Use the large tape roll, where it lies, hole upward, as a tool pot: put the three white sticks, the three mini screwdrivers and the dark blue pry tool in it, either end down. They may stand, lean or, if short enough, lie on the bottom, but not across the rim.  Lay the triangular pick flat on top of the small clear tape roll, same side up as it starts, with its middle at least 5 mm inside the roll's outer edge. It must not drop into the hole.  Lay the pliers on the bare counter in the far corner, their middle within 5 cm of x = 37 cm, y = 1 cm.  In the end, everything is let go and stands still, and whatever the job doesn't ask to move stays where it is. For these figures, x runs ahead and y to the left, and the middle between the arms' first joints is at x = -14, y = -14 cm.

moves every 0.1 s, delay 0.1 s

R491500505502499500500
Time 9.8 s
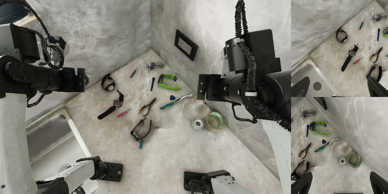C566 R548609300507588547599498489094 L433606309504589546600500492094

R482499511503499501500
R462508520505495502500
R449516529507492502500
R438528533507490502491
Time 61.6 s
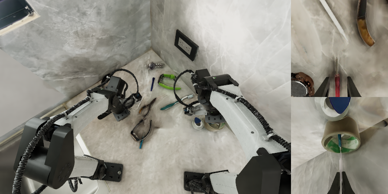C566 R567656288550586492514501599004 L464679303513599507550499414029

R507498501500496497496 L500505499
R506495502501497497496 L500505499
R506494501501497497496 L500505499
R506494501501497498496 L500505499
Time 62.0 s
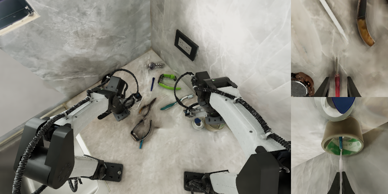C566 R568658288551586492512502599004 L464679303513599507550499414029

R505494500500497498496 L500505499
R505494499 L500505499
R503495499 L500505499
R502496499 L500505499
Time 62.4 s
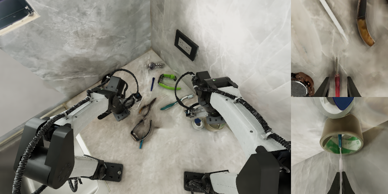C566 R569658288553585493510502599004 L464679303513599507550499414029

R501496499 L500505499
R500496499 L500505499
R500497499 L500505499
L500505499
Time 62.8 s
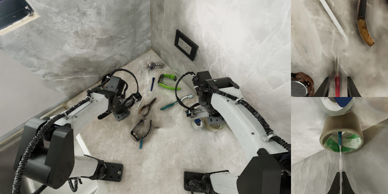C566 R569657288553584494509501600004 L464679303513599507550499414029

L500505499
L500505499
L500505499
R499507502501501500496 L500505499
R499514505503501500496 L500505499
R498524505503501500496 L500505499
R497531507504501500496 L500505499
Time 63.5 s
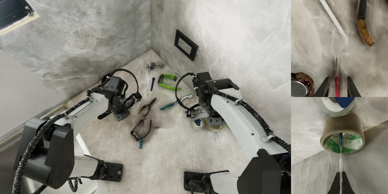C566 R569658288553584494509501600004 L464679303513599507550499414029

R496532507503501500496 L500505499
R494532507 L500505499
R495527506501501500496 L500505499
R495522504500501500496 L500505499
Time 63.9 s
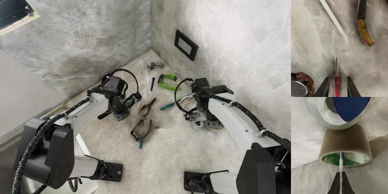C566 R570666286553584494510501600004 L464679303513599507550499414029

R495515504500501500514 L500505499498500500478
R496511504500501500512 L500505499498500500478
R496509504500501500509 L500505499498501500491
R496509503 L500505499
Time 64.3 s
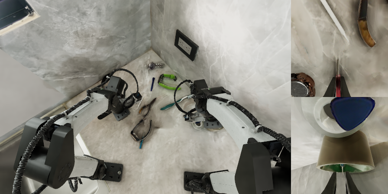C566 R569669287553584494510501600015 L464679303513599507550500414008

R496508503 L500505499
R496508503 L500505499
R496507502 L500505499
R498504502 L500505499
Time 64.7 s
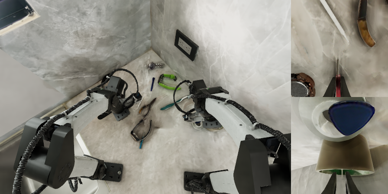C566 R569670287553584493510502599015 L464679303514599507550500413008

R500492496499501500500 L500496494496500501493
R503481490496500500500 L499488489494499501493
R496461483500500502500 L516468491497499498493
R488440478505500505500 L533449496501499494493
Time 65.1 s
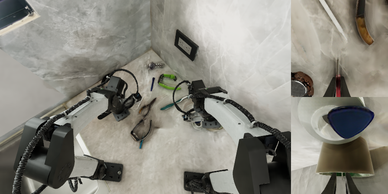C566 R569670286554584492511503599015 L463678302513599505550498413008

R474429473517500512500 L560440503509499486493
R464431466524500518500 L578440505514499479493
R459441455523501524500 L585449499513498476493
R456448450520502527500 L589454501512497475493
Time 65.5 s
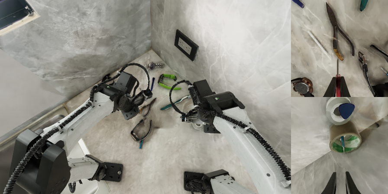C566 R560650282545588513508481598015 L480665301523597510545499411008

R454453449516502531500 L593453506514496473493
R452453451514502534500 L597449510516495472493
R451453452510502537500 L599449510516495471493
R450452453507502539500 L599450511515495471493
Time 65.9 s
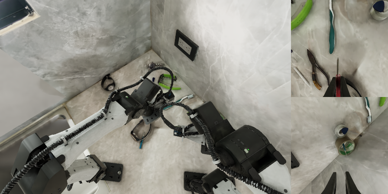C566 R547637271521592533511464593015 L502659297539591516542498409008

R449452453502502540500 L598454513515495471493
R449452454499501542500 L598454513515495471493
R449451453493500543500 L599452512516495469493
R449449454489499544500 L601448511517495467493
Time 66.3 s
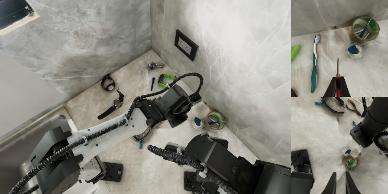C566 R526620256481589541518463591015 L533652294559577523538498408008

R451447456484496542500 L598452509516495466493
R452446458481494541500 L595455508516496465493
R457453466482494537500 L572477508513496472493
R463461470483493534500 L552496508510496478493
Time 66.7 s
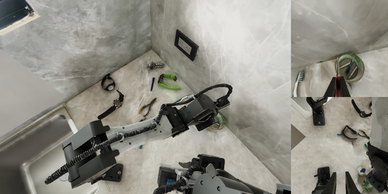C566 R512609243450582527522482596015 L559651292574561528536500407008

R472471476487494526500 L532502508506495484493
R478479481492495518500 L521503507504495489493
R485483486495496513500 L514493505503495490493
R489484492497497511500 L512486504503496491493
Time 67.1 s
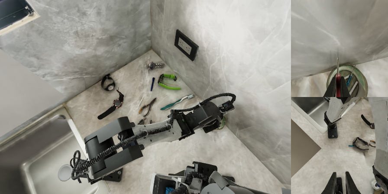C566 R506605237438577516520495598015 L567658292577556531536501407008

R492484497499499511500 L511483504503496491493
R492484497499499511500 L510484504503497492493
R492484496499498511500 L510484503502497492493
R493485497500498510500 L510485503502497492493
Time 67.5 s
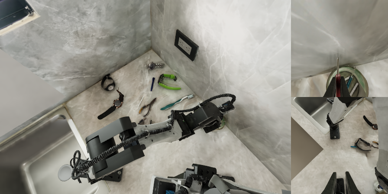C566 R505604236436576514519498598015 L567658292578554532537501407008

R493487498500498509500 L509486503502497493493
R495491498500499506500 L507489503502498494493
R497494499500499504500 L505492503501499496493
R498497499 L504493503501499497493
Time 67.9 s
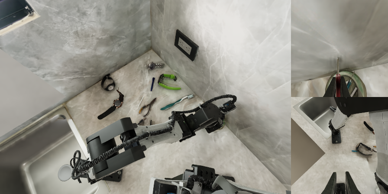C566 R503601235431571513518500598015 L569657292579551534539500408008

L503493503501500497493
L503493503501500497493
L503494503502500497493
L503494503502500497493
L504498502502500496493
L506502501502500495493
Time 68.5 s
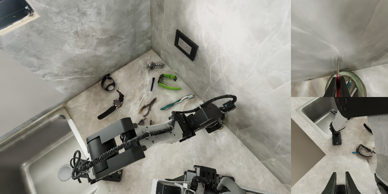C566 R503600235429569513518500598015 L569657292579551534539500408008

L504511500502500495493
L501518500502500496493
L498519501501499498493
L495518502500499501493
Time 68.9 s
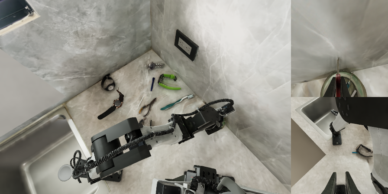C566 R503600235429569513518500598015 L570660292581548534539500408008

L495512501500499502514
L495507501500500502513
L495507501499500502510
L494509500499500503500
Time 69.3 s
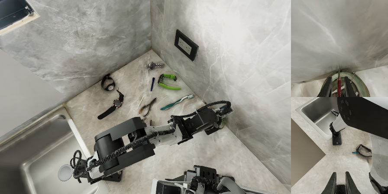C566 R503600235429569513518500598015 L570662292582546535540500408020

L494510499499500504500
L493511499499500504500
L493511499498500504500
L494509499499500504500
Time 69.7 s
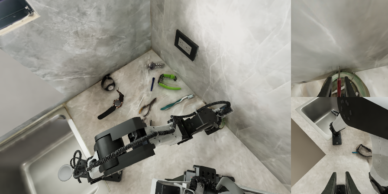C566 R503601235429570513518500598015 L570662292582546535540500408020

L495503499498500505500
L494499498497500508500
L484480504496498509500
L475457509496496508500
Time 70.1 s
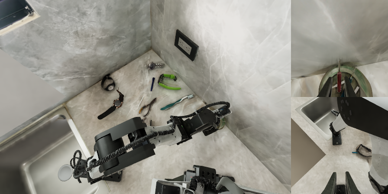C566 R503601235429570513518500598015 L568666291579551534540500408020

R497502505499504502500 L455447519495491506500
R492504509498509504500 L439447527495486505500
R486510515494520506500 L426464529494484505505
R481514522491531509500 L417489524492484509505
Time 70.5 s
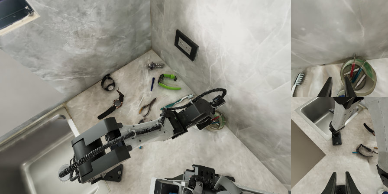C566 R503601235429570513519501598015 L558656296573557538546500411020

R478524527488540511500 L415507520491485512508
R476531530487545513500 L416509519491486512506
R475539533486547513505 L419507518492486510508
R474540534486548514505 L422505518493487508505
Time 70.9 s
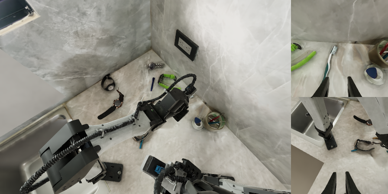C566 R497613242436571529552512585016 L529657307557568546564499423031

R473541535487548514507 L430508516494488507500
R472545534487548514505 L436511516495490506500
R474548533488547513507 L454518510497494504500
R476549532488547513505 L469522505499498502500
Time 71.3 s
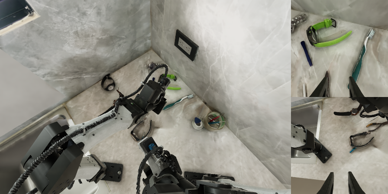C566 R490631250449574544581524553024 L505663316541576551578500437035

R478550533489547514500 L485518499500502501500
R479551533490547514500 L495513499500504500500
R483556529491543512500 L502505500501504499500
R485559526492540510500 L503500501501504498500
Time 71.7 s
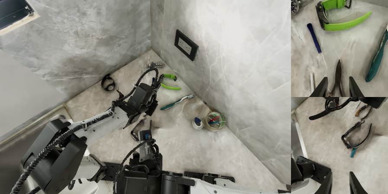C566 R483647257465578552593532516028 L498671315536579549580501440035

R492555521495531508500 L504496501502504498500
R496550517497524506500 L504495501502504498500
R504538512500516502500 L503496500501503498500
R508529510501510499500 L503497500501503499500
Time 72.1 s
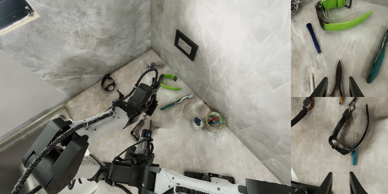C566 R479666262478582553592536483028 L498672316537579550579501439035

R510517507502506498500 L502497500501503499500
R511511507503504497500 L502497500
R511507506503504497500 L501497500
R512508505503503496500 L501497500
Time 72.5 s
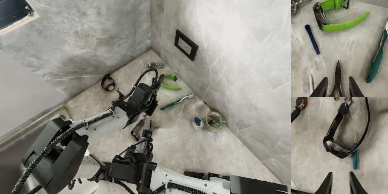C566 R478671263479582553590538477028 L498671316539578549578501437035

R513508505503503496500 L500498500
R514508505503503495500 L500498500
R512507504502503496500 L500498500
R508504504502502497500 L500497501
